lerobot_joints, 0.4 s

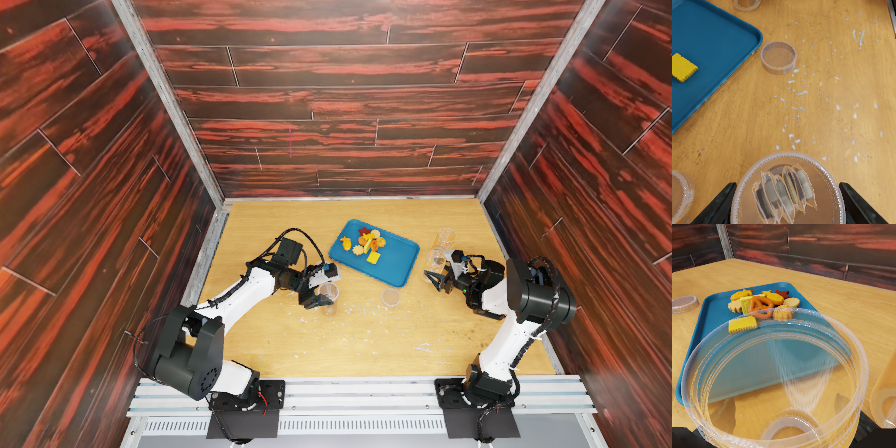R joints -18 110 27 56 -62 -20, 365 -269 62, 66 72 -22, 72 -69 -7, 68. L joints -22 83 51 -33 42 52, 249 86 121, 4 -73 -68, -99 -9 4, 66. Camera -112 56 881, 64 1 -77, -1 -100 -1
{"right_j1.pos": -18.1, "right_j2.pos": 110.1, "right_j3.pos": 27.1, "right_j4.pos": 56.2, "right_j5.pos": -62.5, "right_j6.pos": -20.1, "right_grip.pos": 73, "left_j1.pos": -22.1, "left_j2.pos": 83.4, "left_j3.pos": 51.0, "left_j4.pos": -32.6, "left_j5.pos": 41.8, "left_j6.pos": 52.2, "left_grip.pos": 71}

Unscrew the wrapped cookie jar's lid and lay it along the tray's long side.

{"right_j1.pos": -19.3, "right_j2.pos": 107.3, "right_j3.pos": 26.3, "right_j4.pos": 54.6, "right_j5.pos": -63.0, "right_j6.pos": -21.8, "right_grip.pos": 91, "left_j1.pos": -28.7, "left_j2.pos": 93.9, "left_j3.pos": 85.3, "left_j4.pos": -69.9, "left_j5.pos": 47.2, "left_j6.pos": 82.2, "left_grip.pos": 28}
